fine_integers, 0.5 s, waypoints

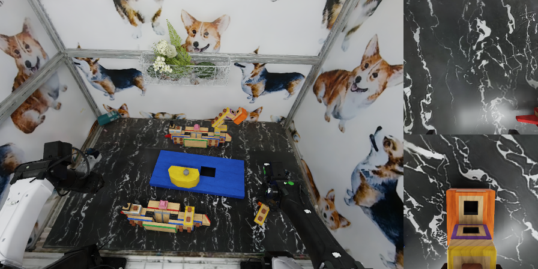R 231 -330 89, 26 -17 -95, -55 -84 0, 31. L 249 342 167, 37 -6 -93, -15 -99 0, 53. Camera -49 -51 803, 65 0 -76, 2 -100 2
23118,-33027,8932,28912,-8589,4682,3109,24852,34227,16689,30451,-2355,5881,5303

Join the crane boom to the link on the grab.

20209,-31107,8418,26293,-8016,10125,0,24859,34216,16690,30443,-2366,5884,5380
